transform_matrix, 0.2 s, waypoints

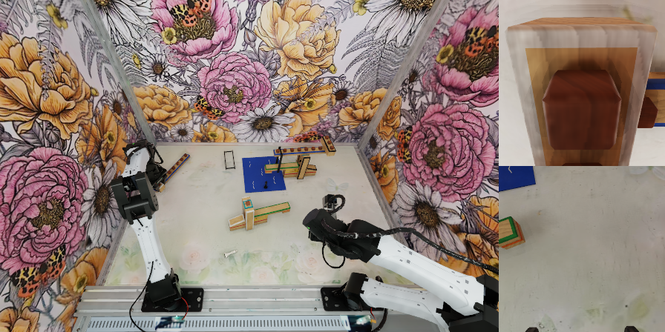R 196 -197 171, 64 -7 -76, -13 -99 -2, 54. L 440 454 38, -1 -1 -100, 89 -45 -1, 31. Camera -124 54 866, 64 -1 -77, -1 -100 1
right matrix: 0.756 -0.125 0.642 0.196 -0.106 -0.992 -0.069 -0.197 0.646 -0.016 -0.764 0.171; gripper: 0.054
left matrix: 0.454 0.891 -0.011 0.440 0.891 -0.454 -0.010 0.454 -0.014 -0.005 -1.000 0.038; gripper: 0.031

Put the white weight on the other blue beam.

right matrix: 0.759 -0.126 0.639 0.196 -0.104 -0.992 -0.072 -0.197 0.643 -0.012 -0.766 0.171
left matrix: 0.456 0.890 -0.001 0.435 0.890 -0.456 -0.008 0.454 -0.007 0.003 -1.000 0.028; gripper: 0.000
